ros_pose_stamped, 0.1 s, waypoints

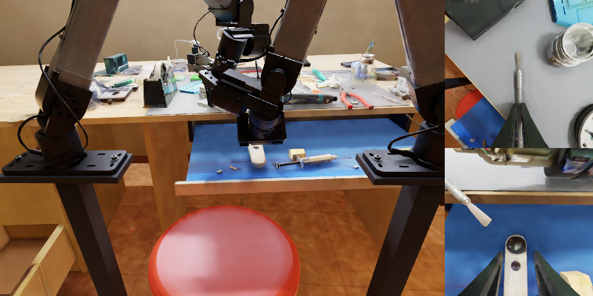R 203 -39 -41, 72 3 -69, 6 -100 2, 47. L 304 76 17, 26 33 -91, 79 -61 0, 9. Camera -414 1 270, 88 7 -48, 6 -100 -3
right_pose: {position: {x: 0.2027, y: -0.0388, z: -0.0406}, orientation: {x: -0.920, y: -0.032, z: -0.391, w: 0.004}}
right_gripper: {position: 0.0472}
left_pose: {position: {x: 0.3040, y: 0.0762, z: 0.0170}, orientation: {x: -0.875, y: -0.433, z: -0.194, w: 0.093}}
left_gripper: {position: 0.0092}

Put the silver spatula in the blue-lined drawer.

right_pose: {position: {x: 0.1871, y: -0.0758, z: 0.0439}, orientation: {x: -0.918, y: -0.009, z: -0.393, w: 0.056}}
right_gripper: {position: 0.0608}
left_pose: {position: {x: 0.3047, y: 0.0729, z: 0.0229}, orientation: {x: -0.876, y: -0.433, z: -0.189, w: 0.095}}
left_gripper: {position: 0.0000}
